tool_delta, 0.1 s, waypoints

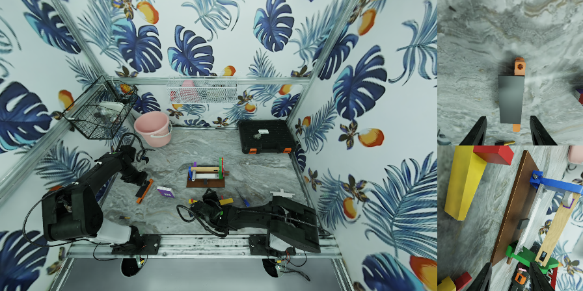R -40 736 272, -18 57 80, -30 -81 50, 42. L -416 725 331, -4 100 5, 97 5 -22, 48. Camera 808, 0 78 63, 100 0 0

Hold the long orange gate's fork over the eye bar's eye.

R500500500501499500501 L493500512494495503501
